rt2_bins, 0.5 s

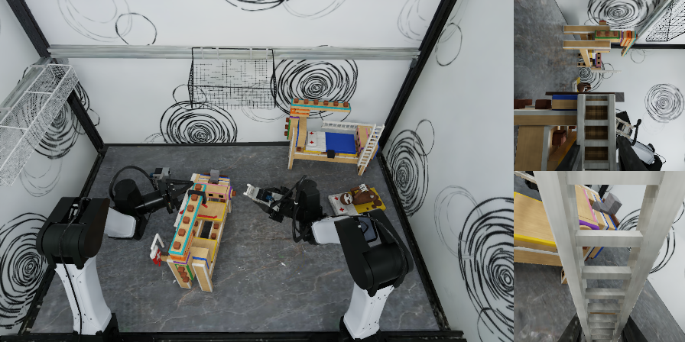R 402 -75 124, 56 78 -30, 78 -38 49, 31. L 421 140 144, 42 -91 0, 1 0 100, 31. Camera -131 -49 897, 64 -2 -77, -1 -100 1

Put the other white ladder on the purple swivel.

0 115 135 131 81 23 175 255 128 128 128 128 128 128 255
